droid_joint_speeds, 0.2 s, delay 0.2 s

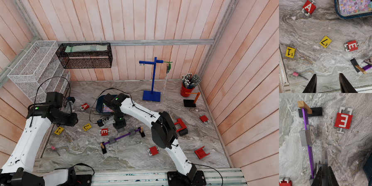R joints 51 128 120 -76 -12 -57, 264 72 121, -10 20 -97, 95 31 -3, 10. L joints 3 71 69 -67 4 10, 268 304 205, 35 -6 -93, -14 -99 1, 38. Camera -114 -51 893, 64 -2 -77, -3 -100 0

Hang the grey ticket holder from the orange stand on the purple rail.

[-0.01, -0.18, -0.27, 0.13, -0.01, -0.01, 0.95, 0.00, 0.00, 0.03, 0.00, 0.00, 0.01, 0.58]
